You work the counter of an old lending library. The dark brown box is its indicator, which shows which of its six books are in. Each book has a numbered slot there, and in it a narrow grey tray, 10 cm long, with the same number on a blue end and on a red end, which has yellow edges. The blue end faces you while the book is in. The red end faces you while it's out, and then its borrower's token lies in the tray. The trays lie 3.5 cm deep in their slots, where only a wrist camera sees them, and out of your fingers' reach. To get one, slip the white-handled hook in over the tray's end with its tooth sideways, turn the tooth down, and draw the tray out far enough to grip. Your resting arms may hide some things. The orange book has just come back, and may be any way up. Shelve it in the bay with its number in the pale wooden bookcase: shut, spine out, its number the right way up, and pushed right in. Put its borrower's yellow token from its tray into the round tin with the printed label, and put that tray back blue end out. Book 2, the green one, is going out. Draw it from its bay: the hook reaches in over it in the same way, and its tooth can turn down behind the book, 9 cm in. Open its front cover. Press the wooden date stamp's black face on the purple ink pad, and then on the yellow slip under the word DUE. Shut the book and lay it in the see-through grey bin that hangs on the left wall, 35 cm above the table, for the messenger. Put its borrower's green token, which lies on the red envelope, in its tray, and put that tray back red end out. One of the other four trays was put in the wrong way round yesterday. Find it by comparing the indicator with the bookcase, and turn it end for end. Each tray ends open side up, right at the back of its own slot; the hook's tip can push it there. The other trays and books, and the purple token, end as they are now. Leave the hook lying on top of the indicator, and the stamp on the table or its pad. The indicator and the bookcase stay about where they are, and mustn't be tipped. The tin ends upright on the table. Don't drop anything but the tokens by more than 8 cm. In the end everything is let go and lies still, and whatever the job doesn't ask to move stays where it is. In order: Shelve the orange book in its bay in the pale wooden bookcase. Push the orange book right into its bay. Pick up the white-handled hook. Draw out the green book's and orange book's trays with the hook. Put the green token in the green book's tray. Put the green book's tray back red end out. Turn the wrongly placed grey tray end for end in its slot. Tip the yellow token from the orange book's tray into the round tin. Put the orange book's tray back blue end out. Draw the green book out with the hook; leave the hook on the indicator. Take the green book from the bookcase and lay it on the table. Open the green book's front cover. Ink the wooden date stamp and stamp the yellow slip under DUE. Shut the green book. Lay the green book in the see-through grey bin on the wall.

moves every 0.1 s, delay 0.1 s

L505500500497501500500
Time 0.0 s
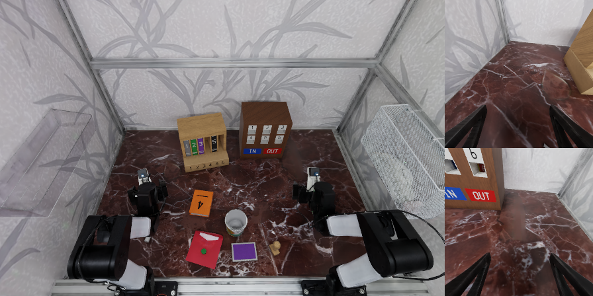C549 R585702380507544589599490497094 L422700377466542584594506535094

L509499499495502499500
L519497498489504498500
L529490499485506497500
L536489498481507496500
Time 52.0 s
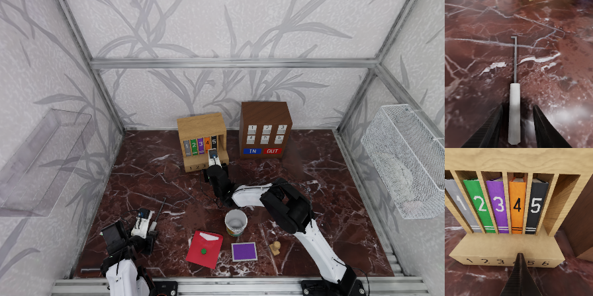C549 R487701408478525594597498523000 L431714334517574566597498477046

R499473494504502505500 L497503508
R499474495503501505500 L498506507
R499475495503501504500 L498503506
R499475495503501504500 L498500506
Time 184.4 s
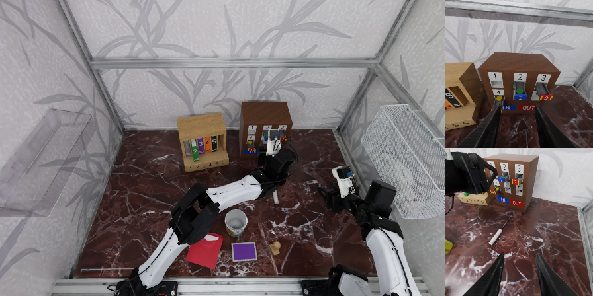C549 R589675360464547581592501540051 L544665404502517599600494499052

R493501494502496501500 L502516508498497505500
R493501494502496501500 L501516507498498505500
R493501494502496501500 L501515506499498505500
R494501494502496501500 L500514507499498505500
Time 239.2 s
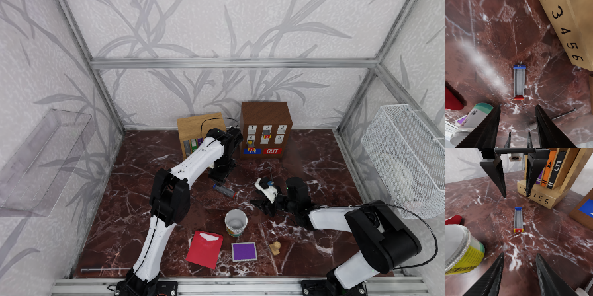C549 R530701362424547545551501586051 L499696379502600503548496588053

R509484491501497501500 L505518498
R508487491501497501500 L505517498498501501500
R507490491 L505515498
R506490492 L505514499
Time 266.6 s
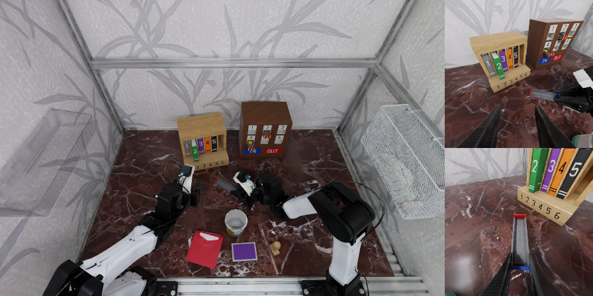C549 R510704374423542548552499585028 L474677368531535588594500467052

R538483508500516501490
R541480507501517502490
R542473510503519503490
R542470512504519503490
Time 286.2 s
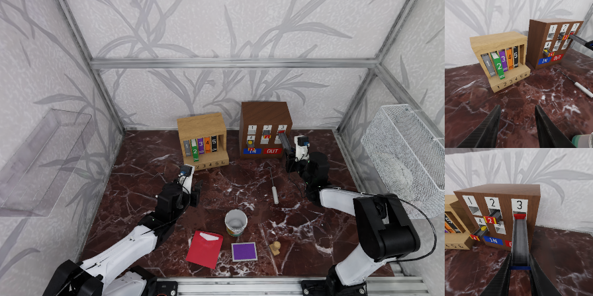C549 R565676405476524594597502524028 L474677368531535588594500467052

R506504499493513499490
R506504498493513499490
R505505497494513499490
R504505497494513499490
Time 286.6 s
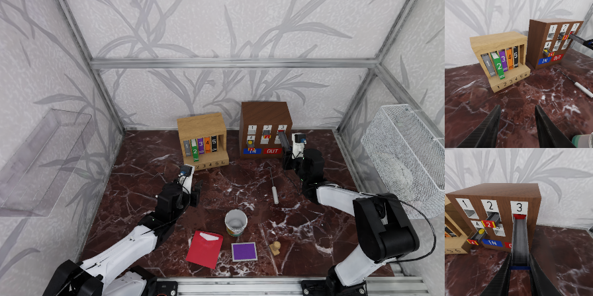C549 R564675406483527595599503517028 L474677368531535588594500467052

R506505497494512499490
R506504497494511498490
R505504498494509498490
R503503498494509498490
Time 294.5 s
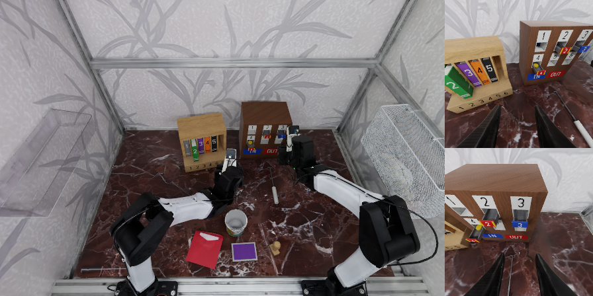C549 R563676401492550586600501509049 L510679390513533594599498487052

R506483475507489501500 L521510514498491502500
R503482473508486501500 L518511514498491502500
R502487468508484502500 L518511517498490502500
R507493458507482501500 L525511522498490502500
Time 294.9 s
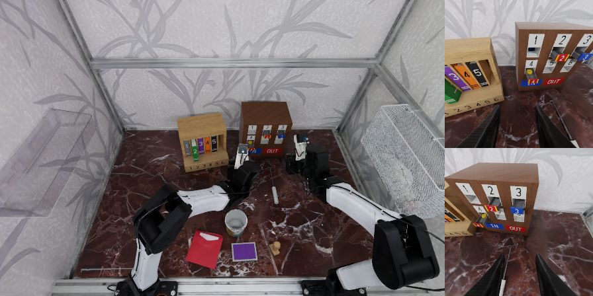C549 R566675393484548586598502518049 L519680395508532594600497492052

R506490456507481501500 L523514521498492503500
R503489457508479501500 L515517519497493504500
R502492456507478501500 L508517520497494504500
R498496467505483501500 L502515514497495504500
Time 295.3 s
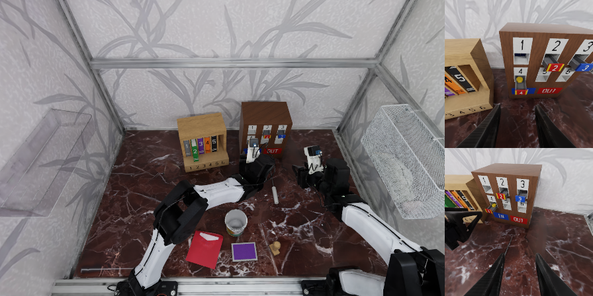C549 R572674381471543585595502531049 L528680403503532595600497498052

R496499469503483500500 L498514510497496504500
R495501470502484500500 L495513507497497504500
R496502468502485500500 L495512509498497503500
R498502470502487500500 L495512509498497503500
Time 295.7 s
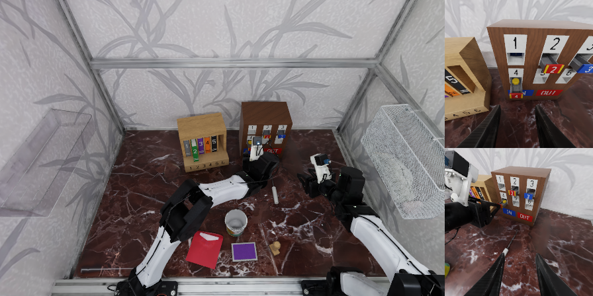C549 R574673371459540582590501544049 L531682405502533594600498498052

R496502474501488501500 L494512509498497503500
R495503479500490501500 L493512508498498503500
R495503482500491501500 L493511507498498503500
R495503483500492501500 L493510506498498503500
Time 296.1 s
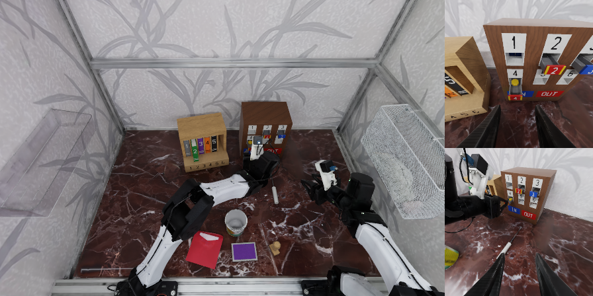C549 R575673367453539579586500551049 L531682406502533594600498499052

R497502483500493500500 L494510505498498503500
R497502483501494500500 L495510505498498503500
R497502483501494501500 L495511505498498503500
R496503485500494501500 L494511505498498503500
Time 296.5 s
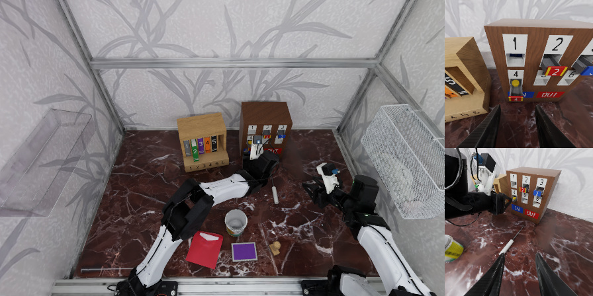C549 R575674364450538577584500554049 L531682407502533594600498499052

R496502489500495501500 L494511504498498503500
R495501491500496501500 L494511504498498503500
R495501493 L494511504498498503500
R496501494 L494511504498498503500
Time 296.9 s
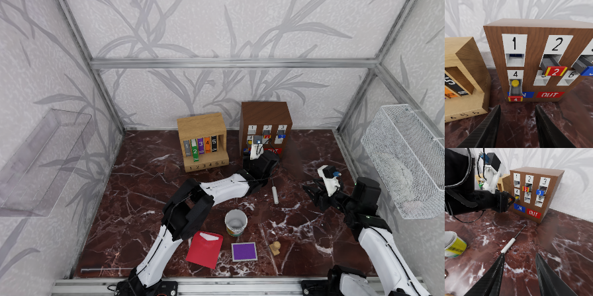C549 R575674362447538576582500557049 L531682407502533594600498499052

R497501494 L494511504498498503500
R497501494 L494511504498498503500
R497501494 L494510504498498502500
R497501494 L495506503
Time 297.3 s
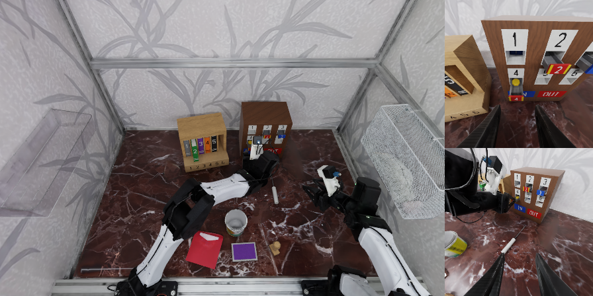C549 R575674362447538576582500557049 L530685407500535594600500500052

R497501494 L497501501
R497501495 L499498501
R498500497 L500497500
L500497500
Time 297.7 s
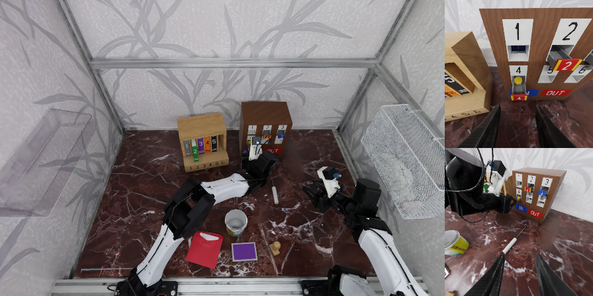C549 R574674361446538575581500558049 L529686408500535594600500500052

L500498500
L499498500
L500498500
hold
L499498500
hold
L500498500
L500498500
L500498500
L500498500
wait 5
L500501503
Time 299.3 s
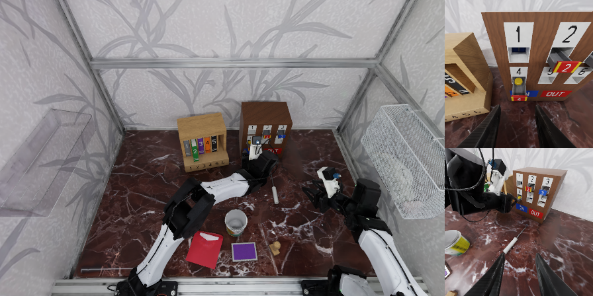C549 R574674361446538575581501558049 L529685408499535594600500501052

L500502505
L500502506
L499504507
L499504509
L499504510501501501500
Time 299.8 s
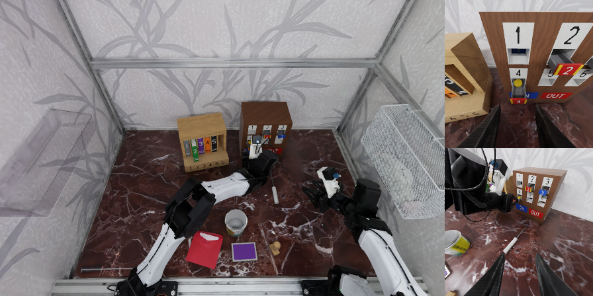C549 R574674361446538575581501558049 L530685410498534594600499502052

L500505510
L501505510
L503503509
L503501510
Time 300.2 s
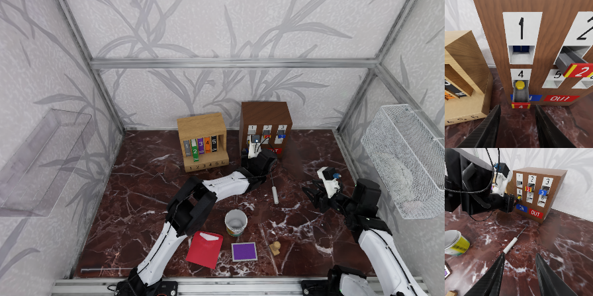C549 R574674361446538575581501558049 L529687412497534594600500503052

L503500510
L503501511501503499500
L504502511501503499500
L504503508500503499500
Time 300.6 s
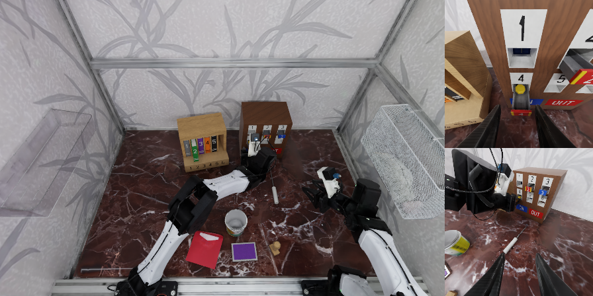C549 R574674361446538575581501558049 L529688415497534594600500503052

L505502506500503500500
L504501504500503500500
L504500503500503500500
L503501502500503500500
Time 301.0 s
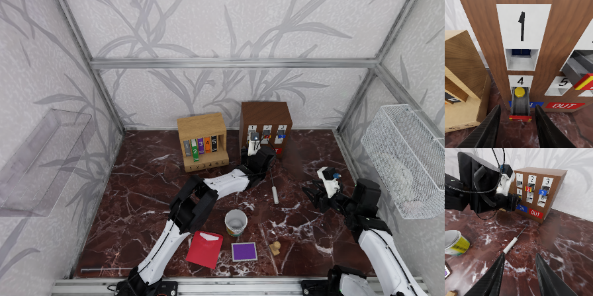C549 R574674361446538575581501558049 L529688416497534594600499503052

L503501502
L503501502
L503501502
L503501502
L503501502
L502501502
L502501502
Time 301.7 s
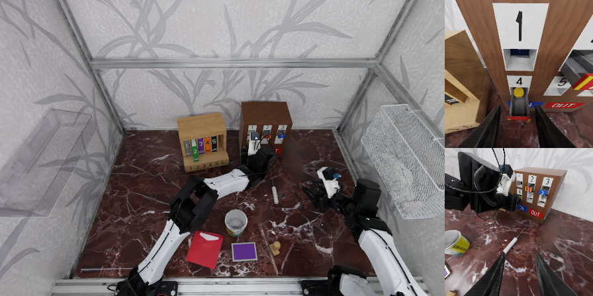C549 R574674361446538575581501558049 L529688416499534594600499502052

hold
hold
hold
hold
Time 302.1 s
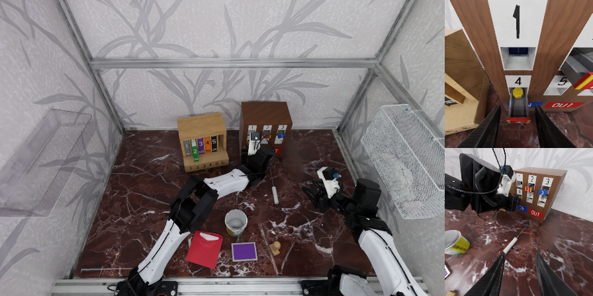C549 R574674361446538575581501558049 L530689417499534594600500501052

hold
L500499500500500500460
L500499500500500500460
L500499500500500500467
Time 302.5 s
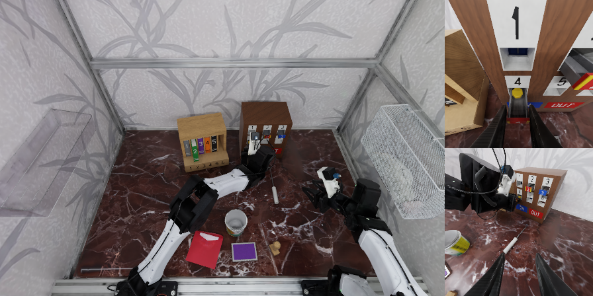C549 R574674361446538575581501558049 L530689417499534594600500501031

L500499500500500500473
L500499500500500500473
L500499500500500500473
L500499495
L500500491
L500500480
L500500469
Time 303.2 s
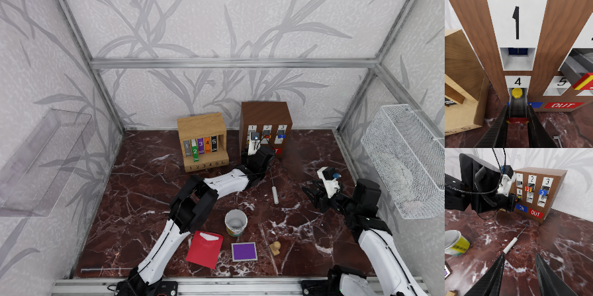C549 R574674361446538575581501558049 L530689417500533595600498501028

L497500459
L499500452
L498499452497500501490
L496498453497502499490
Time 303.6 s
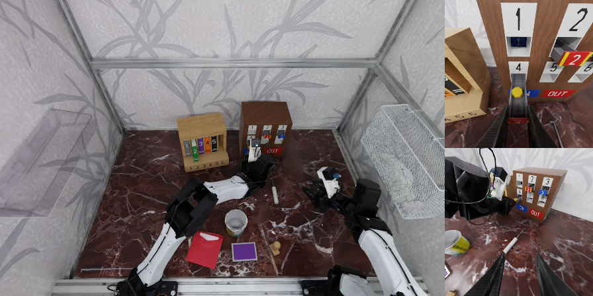C549 R574674361446538575581501558049 L530689406500532595600499500028

L492497454495507496490
L488496455493511492490
L488490458492515487490
L491479461493518482490
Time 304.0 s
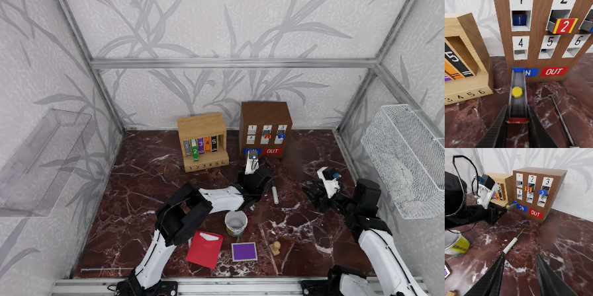C549 R574674361446538575581501558049 L526693394506540591600500493028

L494474462494520479490
L492476464493521479490
L491480465492522479490
L492483463491523480490
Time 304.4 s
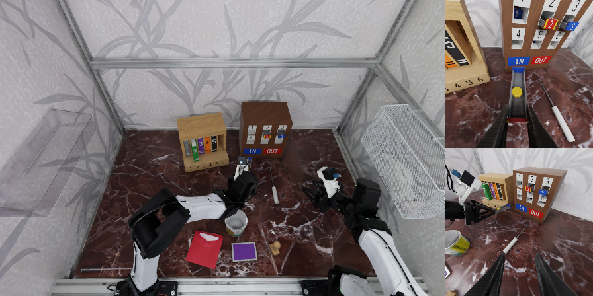C549 R574674361446538575581501558049 L520690381532546583595482474028

L493483460491523480490
L494483458491524480490
L494483457491524480490
L494483457491524480490
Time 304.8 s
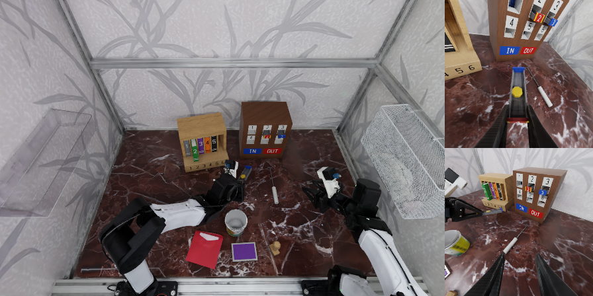C549 R574674361446538575581501558049 L515689371554548569584464459028

L494484456491525480490
L494484454491525480490
L493484453491526481490
L492483452491526481490
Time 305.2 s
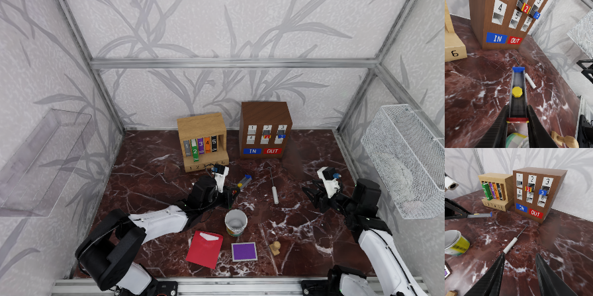C549 R574674361446538575581501558049 L511688362571545554570449450028

L492483451491526481490
L491484450491527481490
L492485451491526482490
L493486454493524484490
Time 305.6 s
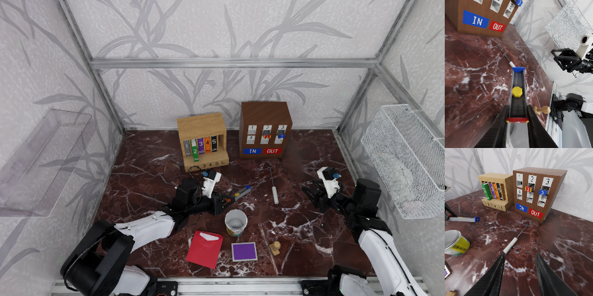C549 R574674361446538575581501558049 L506686351588535531547432444028

L494486458494521486490
L497487468497516489490
L497487472497513491490
L496489475498511492490
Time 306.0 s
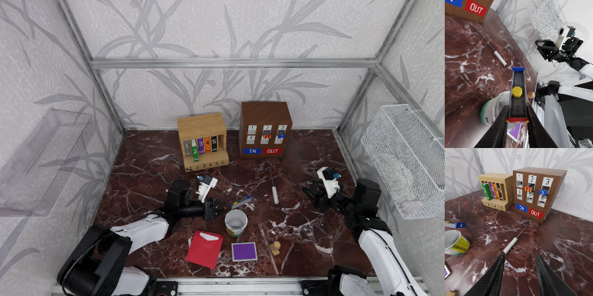C549 R574674361446538575581501558049 L505684343595527515531424442028

L495491476497510493490
L494493478498509493490
L495493479498509494490
L496493481498508494490
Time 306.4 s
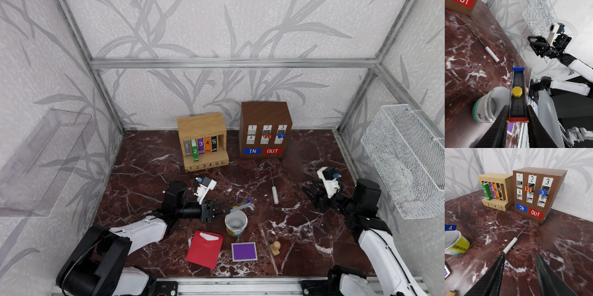C549 R574674361446538575581501558049 L503683340597523508523421443028

L496493482498507495490
L495495481498507495490
L496496484498506496490
L497496486499505497490
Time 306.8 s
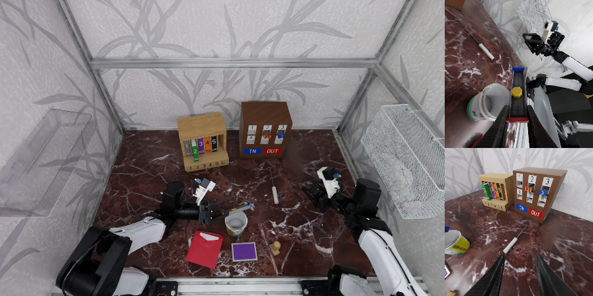C549 R574674361446538575581501558049 L502682337598520503518420443028

L498496488500504497490
L498497490500503498490
L498497490
L498498490
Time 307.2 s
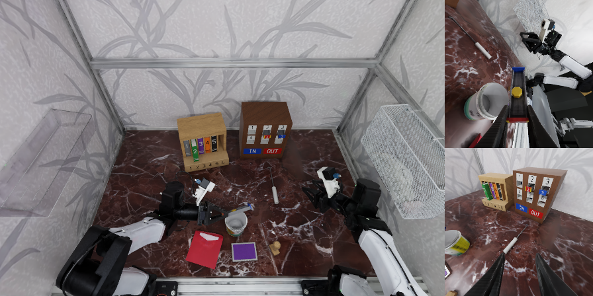C549 R574674361446538575581501558049 L502682337598519502516420443028

L498498491
L498499491
L498499491
L498498491
L498498491
L498499491
L498498491
L498498491
L498498491
L498499491
L498499491
L498498492
L499497493
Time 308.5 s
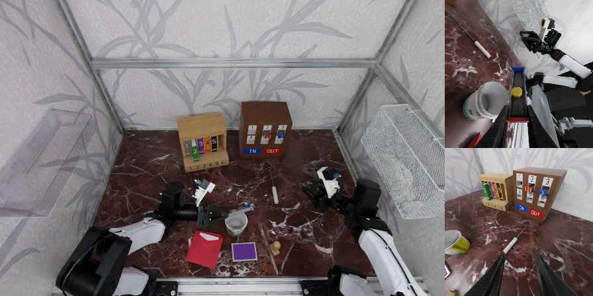C549 R574674361446538575581501558049 L502682336598518501516419443028

L499497493
L499498493
L499498493
L499498493
L499498493
L499498494
L499498495
L500498497
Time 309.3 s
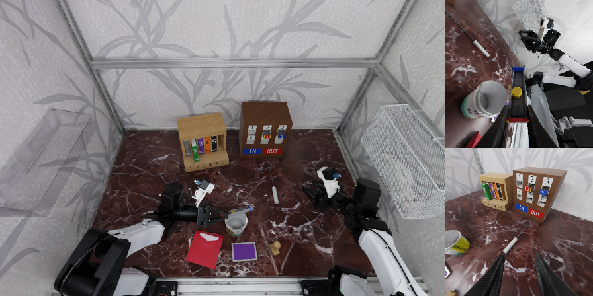C549 R574674361446538575581501558049 L502682335598518501515419443028

L500499497
L500499497
L500504498
L500509499
L500514500495500500490
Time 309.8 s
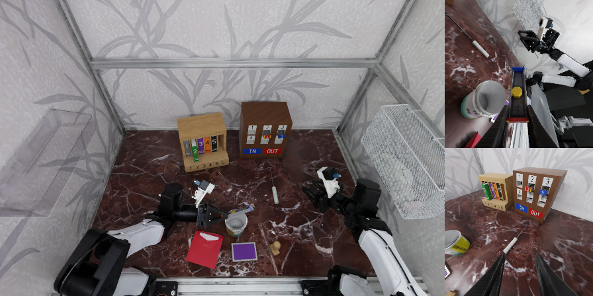C549 R574674361446538575581501558049 L502682335598517501514420442028

L500518501491499500490
L500513500484498500490
L500506500480497500490
L501500500477496499490
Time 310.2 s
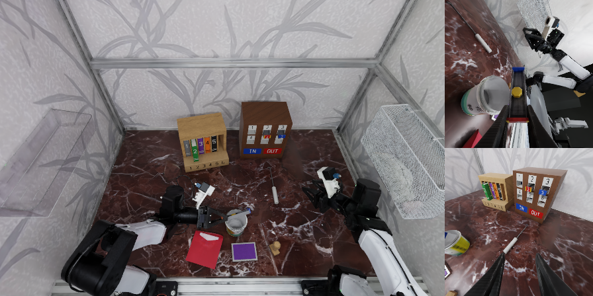C549 R574674361446538575581501558049 L502686335598518500516413452028

L501499499475496499490
L501499499473495500490
L501499498472495500490
L501498498472496500490
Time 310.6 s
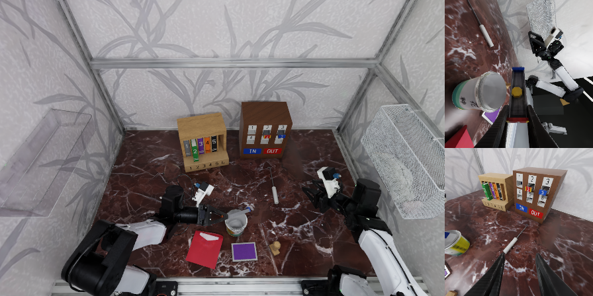C549 R574674361446538575581501558049 L502685335599517501516405472028

L501498498472495500490
L501498498471495501490
L501497498471495501490
L501497499471495501490
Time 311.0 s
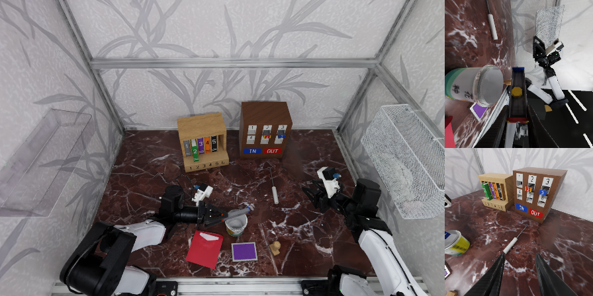C549 R574674361446538575581501558049 L502684335599516501516401501028

L501498501471495501490
L502498502471495501490
L502496503471495501490
L503494503471495500490
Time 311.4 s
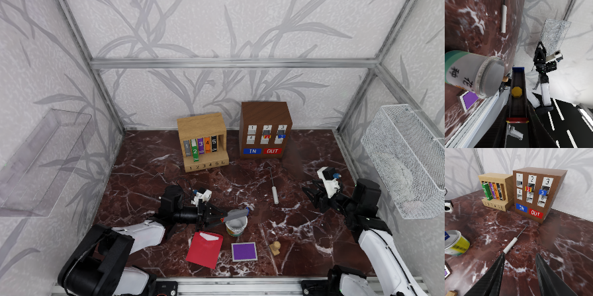C549 R574674361446538575581501558049 L502684334599517501516405528028

L503493504472495500490
L503493504472495500490
L503493504473495500490
L503494504476496500490
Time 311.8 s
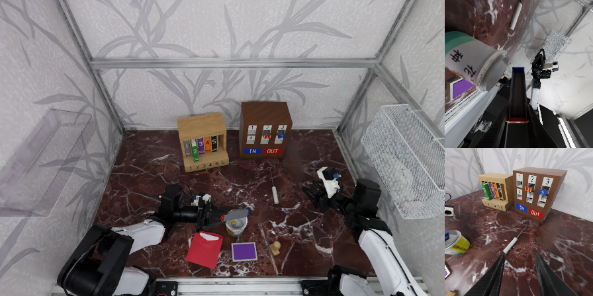C549 R574674361446538575581501558049 L502683335599517501514416553028

L502495503480496500490
L502495503486497501490
L502496502491498501490
L502496503495499501490
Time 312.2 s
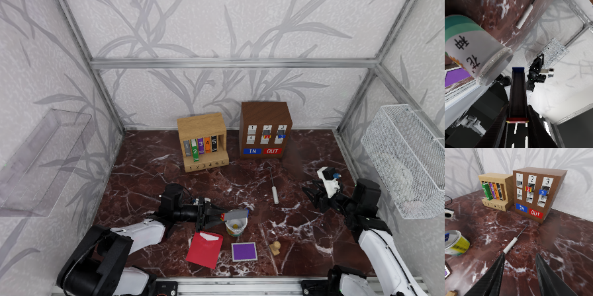C549 R574674361446538575581501558049 L502682335599517501512425565028

L502497503497499500490
L502498502
L502498502
L502498502
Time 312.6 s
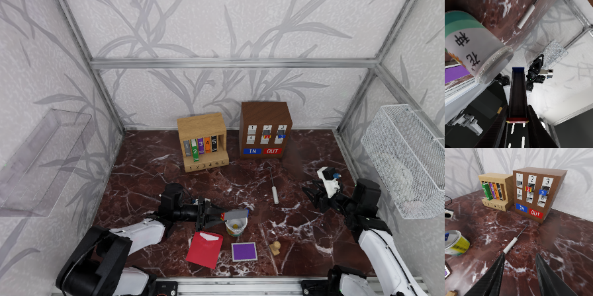C549 R574674361446538575581501558049 L502682335599517501512427567028

L502499502
L502499502
L502499502
L502499502
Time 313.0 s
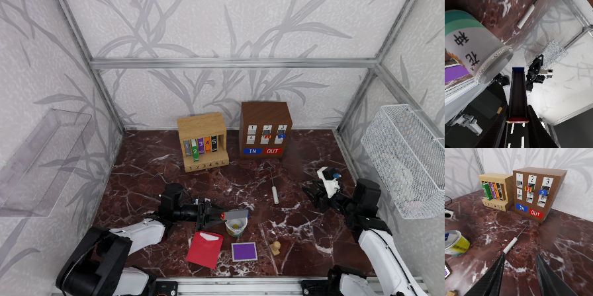C549 R574674361446538575581501558049 L502682335599517501511427567028

L502499502
L502499502
L502499502
L502499502
L502499502
L501499502
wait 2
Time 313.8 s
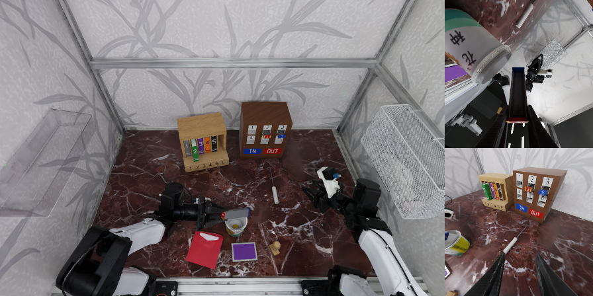C549 R574674361446538575581501558049 L503681336599516501511426567028

hold
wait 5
L500501500502501501490
L500500500505501501490
L500499499513502501490
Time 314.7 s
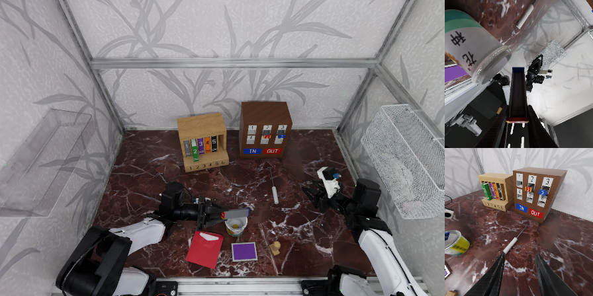C549 R574674361446538575581501558049 L503681336599517501512427567028

L499498498519503500490
L499495498524504500490
L499493497528505500490
L499491497530505500490
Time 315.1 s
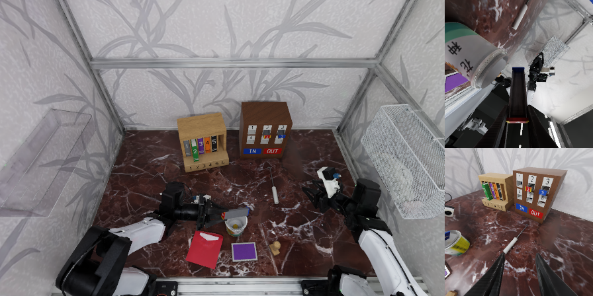C549 R574674361446538575581501558049 L502681336598518501515417553028

L499490498531505499490
L499491498531505499490
L499492498531506499490
L499491498532506500490
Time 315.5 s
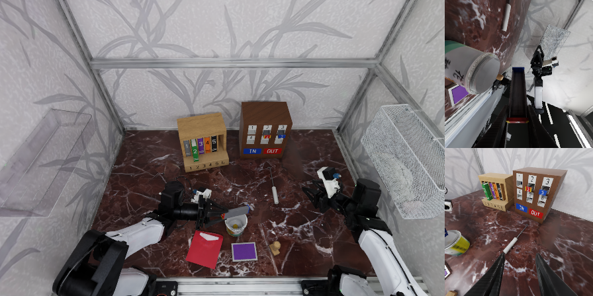C549 R574674361446538575581501558049 L502680336598518501517406529028

L499490498533506499490
L499490497532506499490
L499491497531505499490
L499492497525505499490
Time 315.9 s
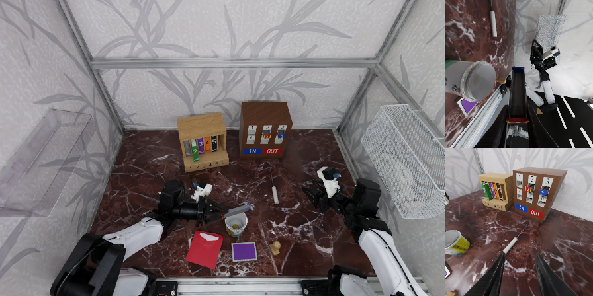C549 R574674361446538575581501558049 L502678335598518501518402502028

L499492498521504499490
L499493500518503500490
L499494501516503500490
L500494504520503501490
